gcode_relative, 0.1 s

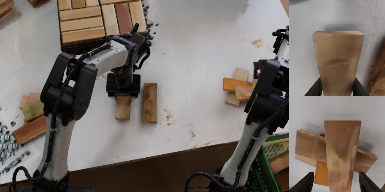R 364 -375 72, 11 16 -98, -98 -13 -13, 70. L 333 53 32, -5 2 -100, 0 -100 -2, 45. Camera -297 -30 1112, 51 1 -86, 3 -100 0

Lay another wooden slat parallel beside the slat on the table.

T1 G91 G1 X-1.0 Y-0.5 Z-2.4 A0.0 B0.4 C-0.2 S70.4
T2 G91 G1 X-1.2 Y0.7 Z-1.1 A0.1 B0.1 C0.0 S0.0
